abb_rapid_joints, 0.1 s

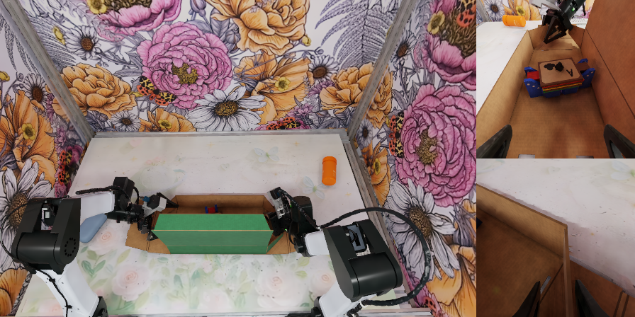R joints 11 93 23 31 -19 -9, 342 -184 36, 67 46 -58, 52 -85 -8, 35. L joints -2 107 54 -33 69 86, 299 137 84, 0 -93 -36, -100 1 -2, 91. Camera -119 -69 897, 63 -1 -77, -2 -100 0
T_ROB_R: MoveAbsJ [10.6,92.5,23.2,31.4,-19.1,-8.5], vmax, fine, tool0;
T_ROB_R: g_MoveTo 35.3;
T_ROB_L: MoveAbsJ [-2.1,106.7,54.4,-33.0,69.0,86.2], vmax, fine, tool0;
T_ROB_L: g_MoveTo 90.9;

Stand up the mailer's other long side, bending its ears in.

T_ROB_R: MoveAbsJ [10.5,87.2,25.6,26.4,-19.2,-8.4], vmax, fine, tool0;
T_ROB_R: g_MoveTo 35.8;
T_ROB_L: MoveAbsJ [-1.7,107.0,55.0,-34.0,68.0,85.8], vmax, fine, tool0;
T_ROB_L: g_MoveTo 91.3;
